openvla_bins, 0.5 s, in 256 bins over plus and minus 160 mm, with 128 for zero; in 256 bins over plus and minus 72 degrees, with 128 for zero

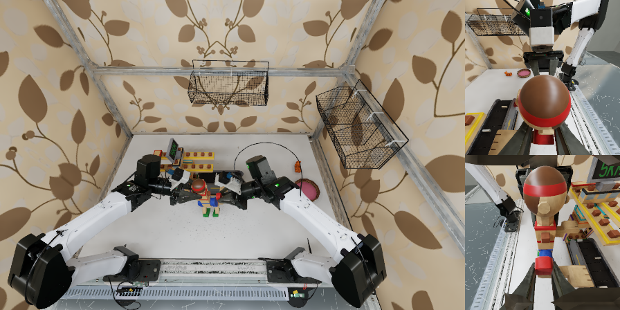R -40 151 684, -86 30 41, 6 -74 67, 23. L -116 130 672, 97 19 13, -7 78 -62, 31. Camera 867, 0 -63 -78

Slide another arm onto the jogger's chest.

128 128 128 128 128 128 0 128 128 128 128 128 128 17
